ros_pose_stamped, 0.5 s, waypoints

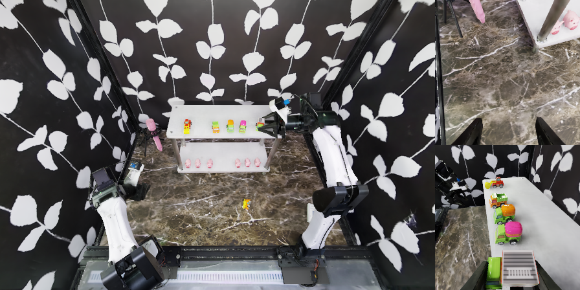R 404 -123 396, 22 92 -32, 97 -23 1, 46. L 245 379 179, 62 -16 -77, -24 -97 0, 57. Camera -110 60 906, 63 -1 -78, 0 -100 1
right_pose: {position: {x: 0.4038, y: -0.1234, z: 0.3961}, orientation: {x: -0.635, y: -0.505, z: -0.461, w: 0.359}}
right_gripper: {position: 0.0463}
left_pose: {position: {x: 0.2452, y: 0.3788, z: 0.1787}, orientation: {x: 0.933, y: -0.115, z: 0.338, w: 0.042}}
left_gripper: {position: 0.0573}

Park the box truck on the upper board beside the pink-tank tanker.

right_pose: {position: {x: 0.4223, y: -0.1189, z: 0.3680}, orientation: {x: -0.607, y: -0.519, z: -0.456, w: 0.392}}
right_gripper: {position: 0.0435}
left_pose: {position: {x: 0.2454, y: 0.3786, z: 0.1788}, orientation: {x: 0.933, y: -0.116, z: 0.338, w: 0.043}}
left_gripper: {position: 0.0579}
